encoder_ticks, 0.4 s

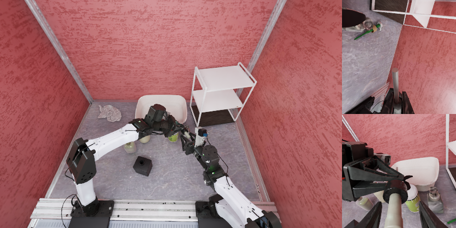R joints 22 52 17 29 -8 19, 300 -161 224, 87 49 -9, 44 -83 -33, 54. L joints -45 109 92 -14 24 -84, 341 -136 238, 25 -84 -49, 29 -41 86, 10. Camera -110 -89 898, 64 1 -77, 1 -100 0
2295,2638,2243,2381,1954,2268,54,1531,3294,3094,1883,2321,1088,10

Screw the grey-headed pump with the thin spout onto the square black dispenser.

2303,2683,2280,2400,1963,2247,54,1531,3294,3094,1883,2321,1088,4
